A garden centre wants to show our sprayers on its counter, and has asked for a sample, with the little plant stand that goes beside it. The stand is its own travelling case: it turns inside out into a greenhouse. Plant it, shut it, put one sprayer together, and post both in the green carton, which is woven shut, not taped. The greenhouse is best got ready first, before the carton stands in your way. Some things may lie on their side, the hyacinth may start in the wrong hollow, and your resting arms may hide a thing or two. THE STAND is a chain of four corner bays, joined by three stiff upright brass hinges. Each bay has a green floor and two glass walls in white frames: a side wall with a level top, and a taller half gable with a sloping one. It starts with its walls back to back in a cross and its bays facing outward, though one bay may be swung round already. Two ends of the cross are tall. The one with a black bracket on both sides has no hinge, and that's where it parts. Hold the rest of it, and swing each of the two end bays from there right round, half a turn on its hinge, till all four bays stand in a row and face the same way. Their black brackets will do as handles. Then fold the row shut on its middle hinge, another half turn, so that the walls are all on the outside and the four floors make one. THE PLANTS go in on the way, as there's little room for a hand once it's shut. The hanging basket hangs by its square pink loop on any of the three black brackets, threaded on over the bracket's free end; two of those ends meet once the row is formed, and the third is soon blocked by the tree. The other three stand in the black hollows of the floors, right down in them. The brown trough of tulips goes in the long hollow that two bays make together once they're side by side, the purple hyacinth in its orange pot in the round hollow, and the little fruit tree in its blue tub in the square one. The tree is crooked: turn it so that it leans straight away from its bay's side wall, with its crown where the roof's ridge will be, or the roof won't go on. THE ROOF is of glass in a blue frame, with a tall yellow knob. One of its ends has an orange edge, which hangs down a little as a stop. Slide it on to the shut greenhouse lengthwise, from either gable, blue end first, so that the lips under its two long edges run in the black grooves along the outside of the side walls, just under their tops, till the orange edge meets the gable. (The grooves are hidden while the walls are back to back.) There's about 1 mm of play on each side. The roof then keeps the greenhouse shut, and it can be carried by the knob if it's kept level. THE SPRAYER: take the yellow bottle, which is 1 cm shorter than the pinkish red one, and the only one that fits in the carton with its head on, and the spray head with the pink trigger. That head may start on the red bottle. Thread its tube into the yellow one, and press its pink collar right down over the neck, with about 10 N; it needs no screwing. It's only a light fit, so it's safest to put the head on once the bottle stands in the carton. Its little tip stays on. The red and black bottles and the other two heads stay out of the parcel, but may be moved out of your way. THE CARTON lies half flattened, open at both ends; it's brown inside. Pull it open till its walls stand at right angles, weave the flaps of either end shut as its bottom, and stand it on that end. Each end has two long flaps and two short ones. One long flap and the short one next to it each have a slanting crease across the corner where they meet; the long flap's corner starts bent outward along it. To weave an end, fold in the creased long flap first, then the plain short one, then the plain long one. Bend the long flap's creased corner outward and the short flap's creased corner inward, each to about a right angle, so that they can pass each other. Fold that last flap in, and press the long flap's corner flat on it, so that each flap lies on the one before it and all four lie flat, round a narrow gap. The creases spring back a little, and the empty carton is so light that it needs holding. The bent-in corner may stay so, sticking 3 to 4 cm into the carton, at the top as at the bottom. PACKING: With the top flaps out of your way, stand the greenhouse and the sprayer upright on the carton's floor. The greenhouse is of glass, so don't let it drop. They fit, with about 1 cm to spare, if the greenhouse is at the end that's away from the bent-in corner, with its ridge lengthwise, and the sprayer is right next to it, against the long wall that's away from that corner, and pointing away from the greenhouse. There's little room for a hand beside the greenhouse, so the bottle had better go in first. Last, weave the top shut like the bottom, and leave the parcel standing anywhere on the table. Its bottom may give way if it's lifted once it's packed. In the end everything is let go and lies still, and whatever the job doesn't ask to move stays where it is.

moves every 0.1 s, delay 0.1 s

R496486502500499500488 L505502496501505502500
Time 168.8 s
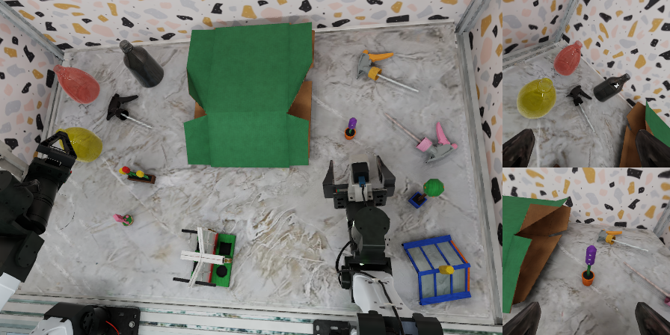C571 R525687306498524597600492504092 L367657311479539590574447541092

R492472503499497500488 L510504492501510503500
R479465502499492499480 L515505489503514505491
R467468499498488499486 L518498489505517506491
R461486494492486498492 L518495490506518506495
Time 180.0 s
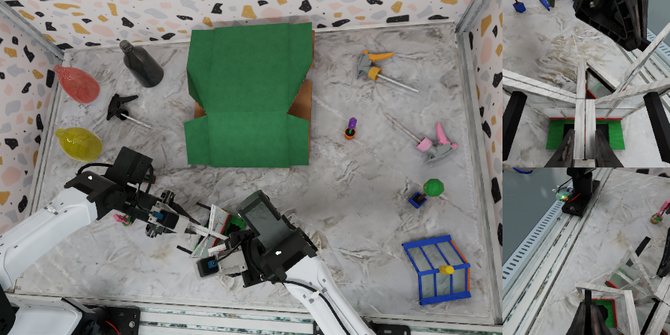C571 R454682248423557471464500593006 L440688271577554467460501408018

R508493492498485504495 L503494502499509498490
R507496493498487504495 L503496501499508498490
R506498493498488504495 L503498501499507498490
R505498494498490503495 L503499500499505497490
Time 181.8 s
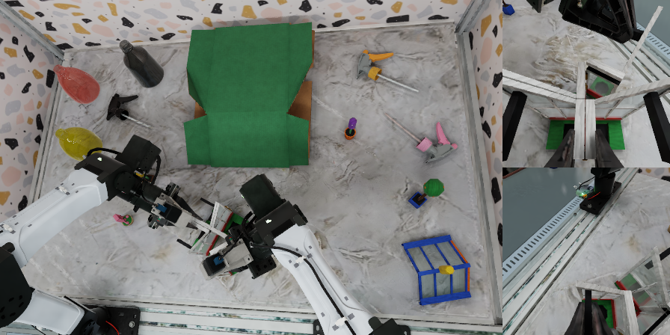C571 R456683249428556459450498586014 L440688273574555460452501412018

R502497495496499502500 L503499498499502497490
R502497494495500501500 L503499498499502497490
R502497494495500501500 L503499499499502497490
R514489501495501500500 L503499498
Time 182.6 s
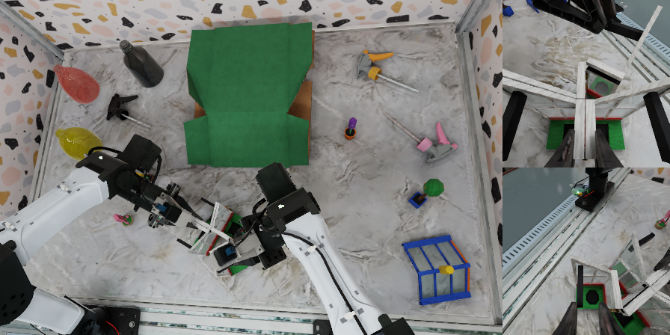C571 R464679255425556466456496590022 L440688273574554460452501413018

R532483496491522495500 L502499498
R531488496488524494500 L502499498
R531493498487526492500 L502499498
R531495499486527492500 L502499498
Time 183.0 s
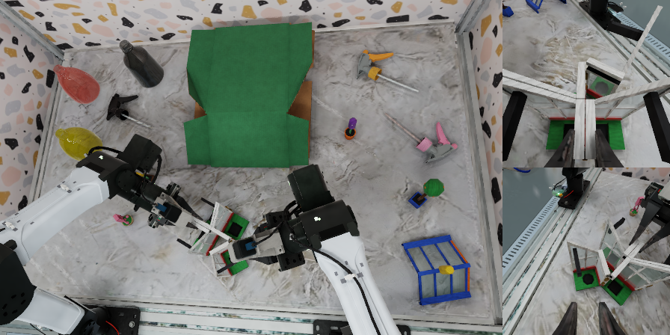C571 R473673258420557483478497597022 L440688273574554459451501413018

R531495499487528492500 L502499498
R531496500487528493500 L502499498
R530497500486528493500 L502499498
R530498500486528493505 L502499498
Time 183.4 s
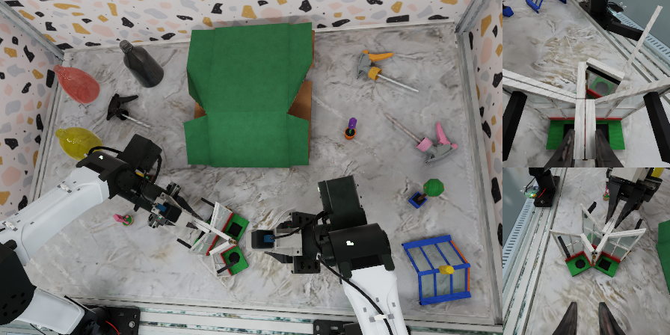C571 R482670260420560504505501600022 L440688273574554459451501413018

R530498499486528493505 L502499498
R530499499487529494500 L502499498
R530499499487529494500 L502499498
R530499500487529495500 L502499498
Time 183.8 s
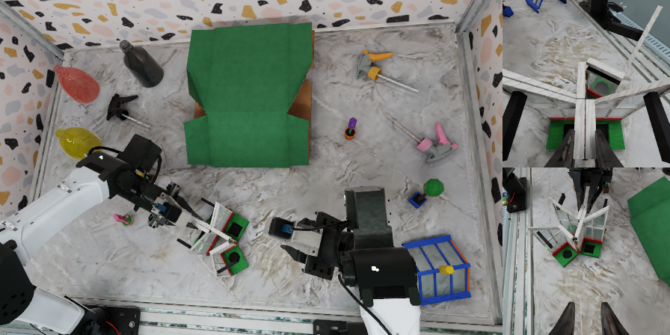C571 R491667263427565521533506594026 L440688273574554459451501413018

R531499501487529495500 L502499498
R531497502488529495500 L502499498
R530494503490529495500 L502499498
R530491504492529495500 L502499498
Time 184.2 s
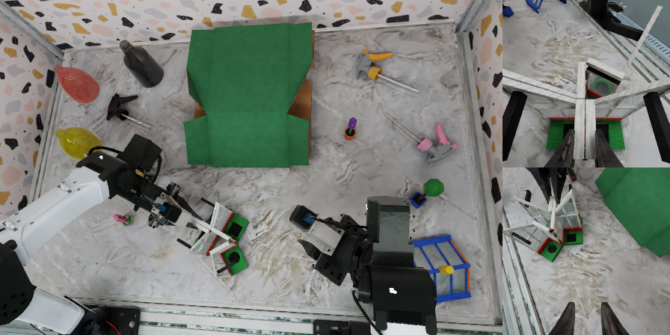C571 R500666265438571534557511581026 L440688273574554459451501413018

R531491504492529495500 L502499498
R532492504492530495500 L502499498
R532492504493530495500 L502499498
R532492504493530495500 L502499498
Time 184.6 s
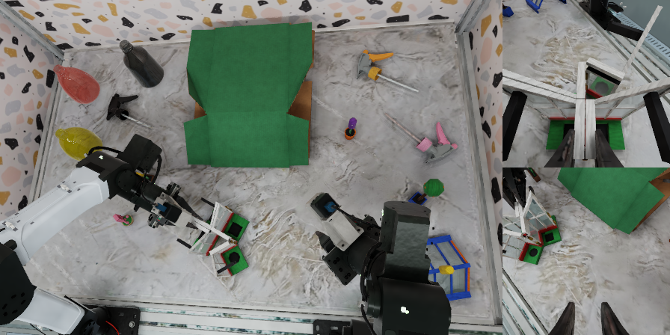C571 R508664267453575546577510563026 L440688273574554459451501413018

R533491504494531495500 L502499498
R533491505494531495500 L502499498
R534491505494531495500 L502499498
R535491505494532495500 L502499498
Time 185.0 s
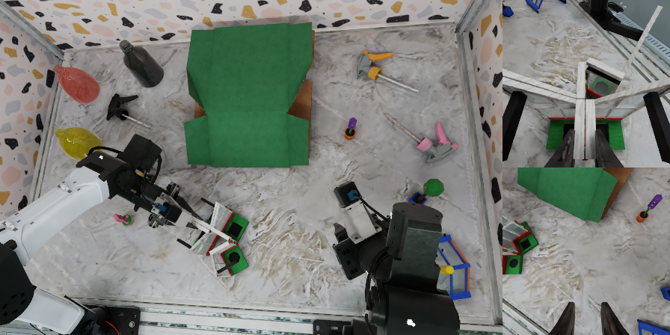C571 R516661269468579552590508543026 L440688273574554459451501413018

R534491505495531495500 L502499498
R527494502496524496500 L502499498
R523496501496521497500 L502499498
R521496500496519497500 L502499498
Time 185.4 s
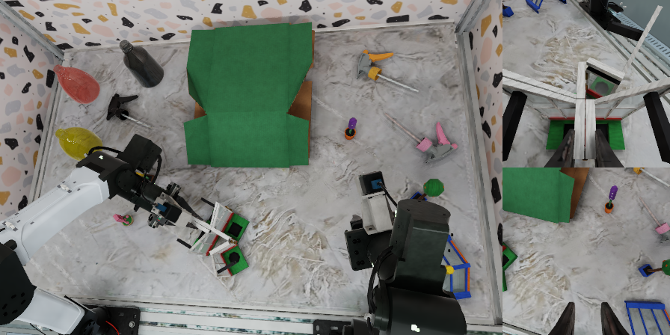C571 R524659272486582555598504518026 L440688273574554459451501413018

R519494500497518497500 L502499498
R517494500498516498500 L502499498
R514495499499513498500 L502499498
R513495498499512498500 L502499498
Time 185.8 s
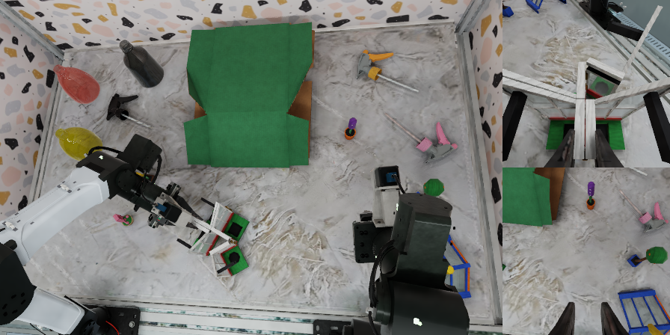C571 R529658273495584554600503505026 L440688273574554459451501413018

R512494499499511498500 L502499498
R513493499499512498500 L502499498
R511494499499511498500 L502499498
R508496498499508499500 L502499498
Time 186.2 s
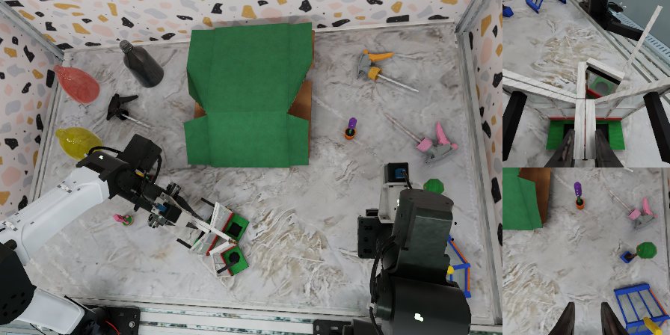C571 R532658273501585553600501496026 L440688273574554459451501413018

R506496497500506499500 L502499498
R504496496500504500500 L502499498
R503496496500504500500 L502499498
R503496497500503500500 L502499498
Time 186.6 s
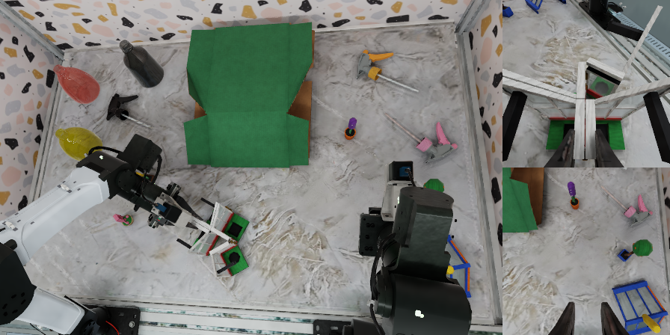C571 R532658273503585552600501494026 L440688273574554459451501413018

R503496497 L502499498
R503496497 L502499498
R502496497 L502499498
R502496497 L502499498
R503495497 L502499498
R503495497 L502499498
R503496497 L502499498
R502496497 L502499498
R502496497 L502499498
R503496497 L502499498
R503496497500503499500 L502499498
R503496497 L502499498
R502496497 L502499498
R503496497501503500500 L502499498
R503496497 L502499498
R503496497 L502499498
R502496497 L502499498
R502496497 L502499498
R502496497 L502499498
R502496497 L502499498
R502496497 L503493497499497498490
R501496497 L504488496500494498490
R502496497 L505488494500487498490
R502496497 L506487492500481498490
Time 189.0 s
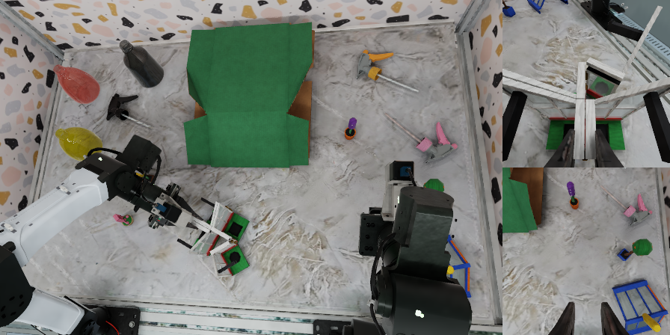C571 R532658273503585552600501494026 L440688273575554462454501411018

R502496497 L508488492499477498490
R501496497 L510487496499474498490
R501496497 L511486503500472498490
R501497497 L511486506500470498490
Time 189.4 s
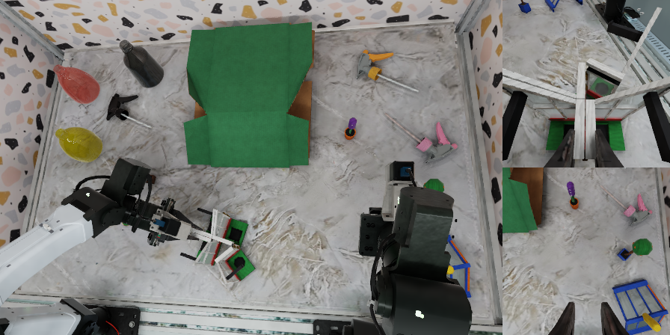C571 R532658273503585552600501493026 L441688266581554475470501405018

R502497498 L511486509500468498490
R501497498 L511486512500467498490
R501497498 L511486515500465498490
R501497498 L510487517501464497490
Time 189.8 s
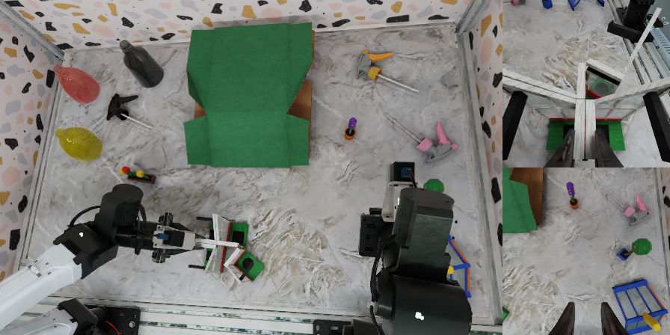C571 R532658273503585553600501493026 L444688262584554495494500400018

R501497498 L508487519501462497490
R501497498 L506487521501461497490
R501497498 L505487523501460497490
R501497498 L503488525502459497490
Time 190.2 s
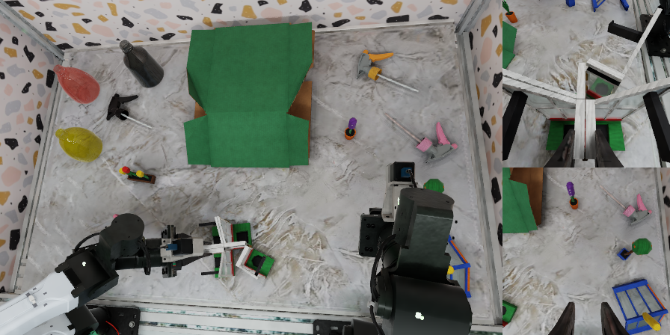C571 R532658273503585553600501493026 L449688259582555513516500401018

R501497498 L501488526502458496490
R501497499 L498488527503457496490
R501498499 L496489528503456496490
L494489529504456496490
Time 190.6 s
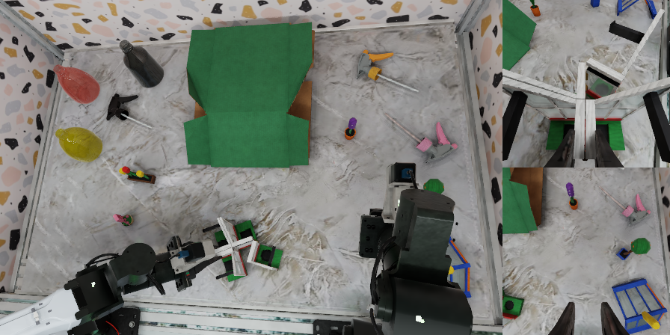C571 R532657273503585553600501493026 L453688257576556532539500408018

L494489531504455496490
L493488532504454497490
L491488532504455497490
L488488531504456497490
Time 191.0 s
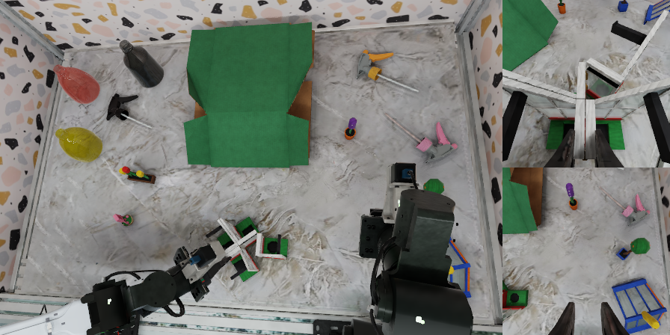C571 R532657273503585553600501492026 L458688258565557551561500421018

L483489529505464497490
L481491527505469497490
L480494524505474497490
L483496521505477498490
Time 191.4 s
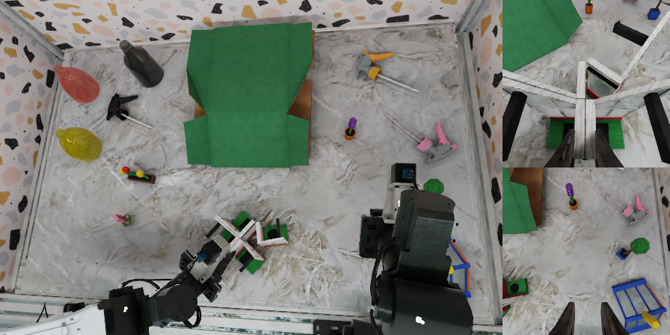C571 R532657273503585553600501492026 L458688260554556563575501434018

L485497519504480498490
L484496518504483498490
L484496516504485498490
L484496515503487498490
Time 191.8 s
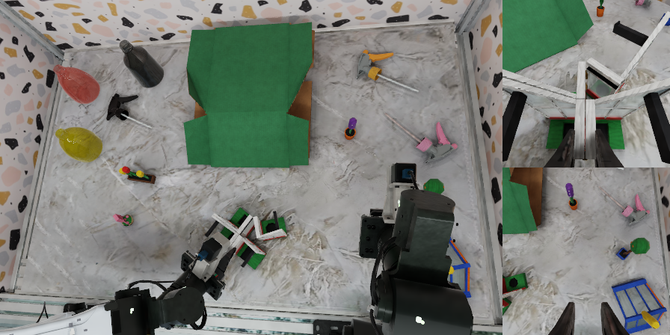C571 R532657273503585553600501492026 L458688261551555566579501439018

L484496515503487499490
L484496515503487499490
L484496515503487499490
L484496515503487499490
L484496514503487499490
L484496514503487499490
L485497514503488499490
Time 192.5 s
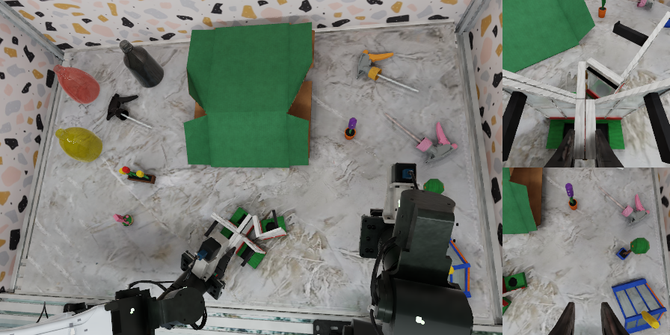C571 R532657273503585553600501492026 L458688262550555567580500440018

L486497513503489500490
L486497513504490500490
L486497512504490500490
L486497512504490500490
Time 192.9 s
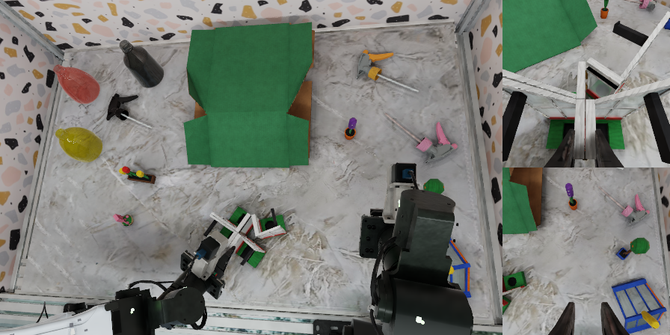C571 R532657273503585553600501492026 L458688262549555568581500441018

R492501499498504501500 L486497512504490500490
R485501498496509503500 L486497512503490500490
R475501497494515505500 L486497512503490500490
R471502497492521507500 L487497511503491500490
R471503495491526507500 L488497510503492501490
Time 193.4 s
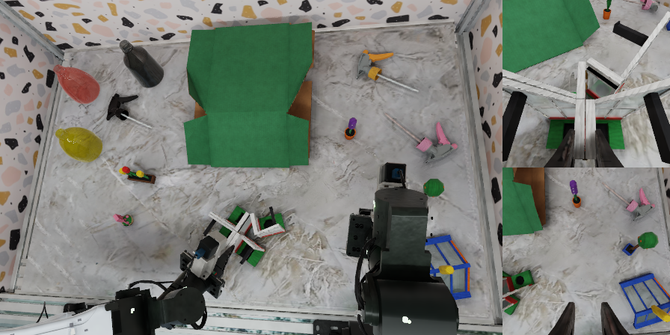C571 R525656272504586550599505485026 L457688262548554569582499443018

R472506494489530507500 L489497510503493501490
R473507493489531507500 L489497510503493501490
R474507492490532507500 L489497510503493501490
R475506491490532506500 L489497510503493501490
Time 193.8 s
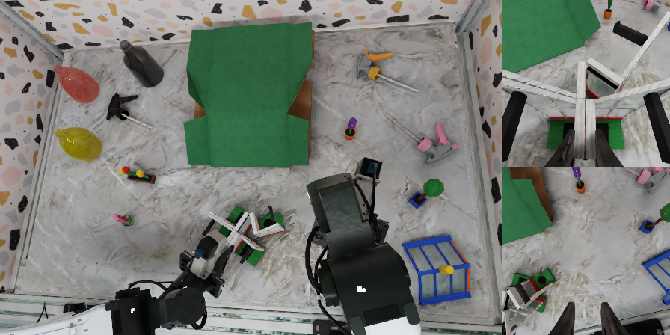C571 R513658272506592539592510462026 L457688262548554569582500443018

R474506491490531506500 L489497510503493501490
R473508491490531506500 L489497510503493501490
R472510490490530505500 L490497509503494500490
R471511489489529505500 L493497507503495500490
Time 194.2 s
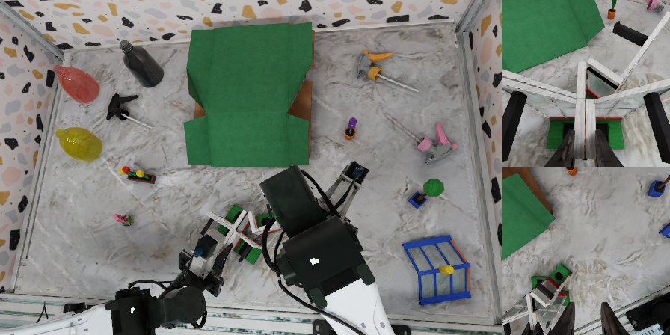C571 R503659271508596528577512438026 L455688264545554571584501446018

R470511489489529505500 L497497504502497499490
R469513489488528506496 L498497503
R468514488488528506500 L499497502
R467517487487527507500 L499497502
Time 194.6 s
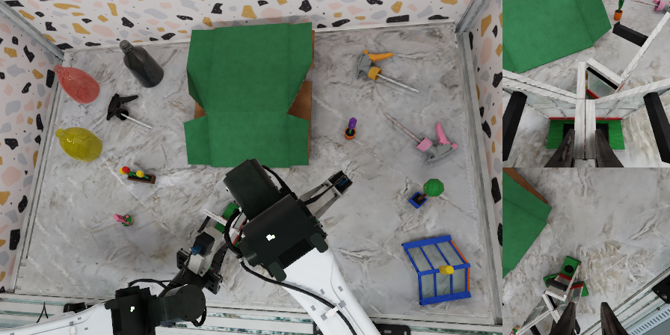C571 R492662271506598519558512419023 L455688264544554572585501448018

R466520487487527506500 L499497502
R469523487488524506500 L499497502
R473524489490521505500 L499497502
R477522491492517504500 L499497502
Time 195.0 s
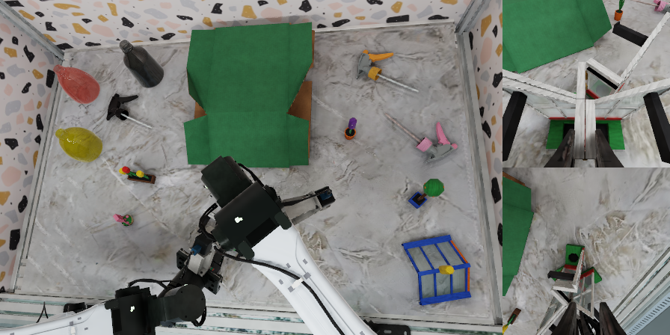C571 R483667270502600509539508408023 L455688265543554572585501448018

R483521491492513502500 L500497502
R489522491492509500500 L500497502
R493522491493506499500 L500497501
R496521491494503498500 L500497501
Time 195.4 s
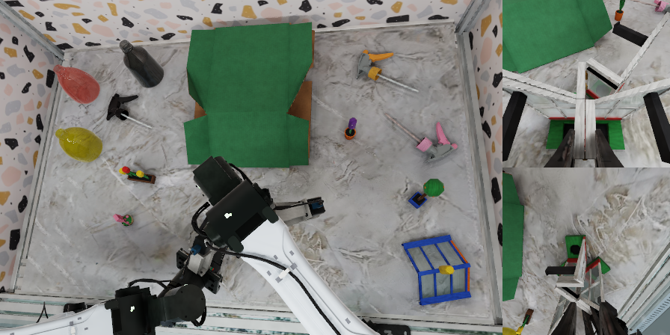C571 R478671270497600506524506403023 L454688265543554572585501448018

R496520492495502498500 L500497501
R497519492495501497500 L500497501
R497519492495501497500 L500497501
R498520492495500497500 L500497501
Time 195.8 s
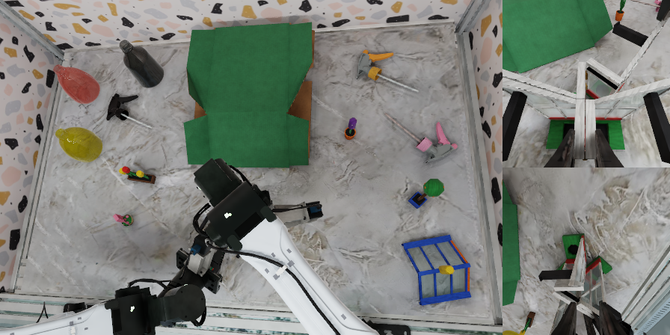C571 R477674270496600505521506403023 L454688265543554573586501448018

R499518492495500497500 L501497501
R500515492495499496500 L501497500
R501512492495499496500 L501497500
R501511491495499496500 L501497500
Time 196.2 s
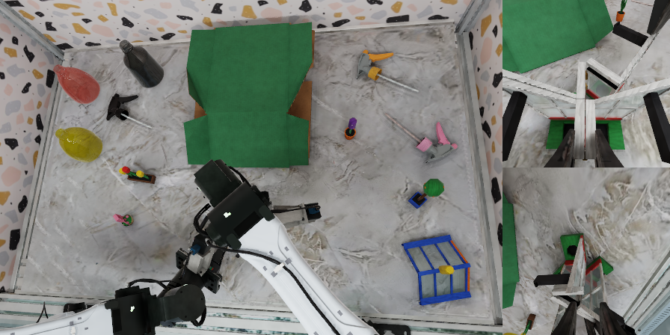C571 R476676270496600505520506402023 L454688265543553573586501449018

R502510491495498496500 L501497500
R502510491495498496500 L501497500
R502510491495498496500 L501497500
R502510491495498496500 L501497500
R502510491495498496500 L501497500
R502510491495498496500 L501497500
R503509491496498496500 L501497500
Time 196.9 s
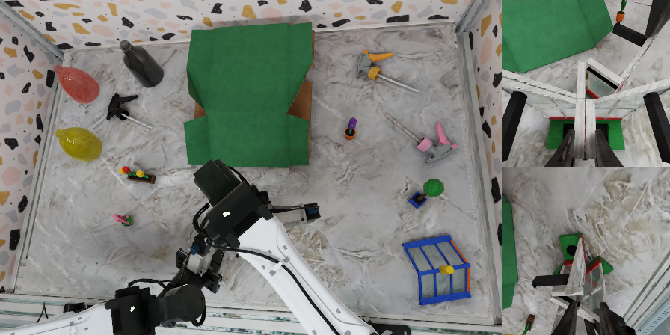C571 R475677270497600504520504402023 L454688265543553573586501449018

R503506493497499497500 L501497500
R503502495 L501497500
R503501497 L501497500
R503501497 L501497500
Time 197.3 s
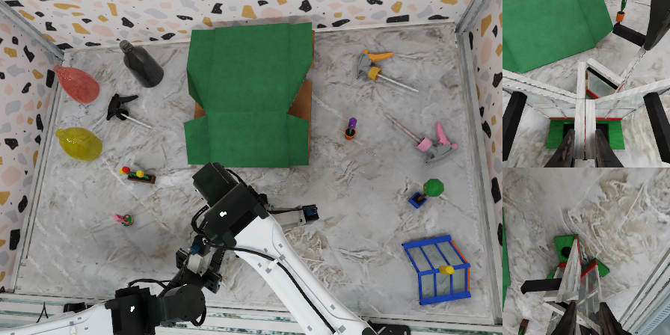C571 R475678269498600502521502402023 L454688265543553573586501449018

R503501497 L501497500
R503501497 L501497500
R503501497 L501498500
R503501497 L502498500
R503501497 L502498500
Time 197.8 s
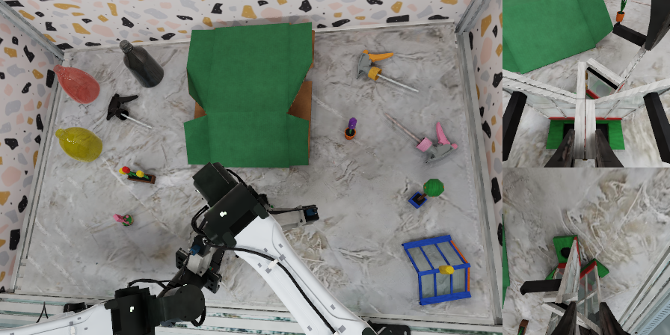C571 R476678268498600502521502402023 L454688265543553573586502449018

R502500498 L502498500
L502498500
L502498500
L502498500
L502498500
L502498500
R496497503500498500500 L502498500
R492496505500496500500 L502498500
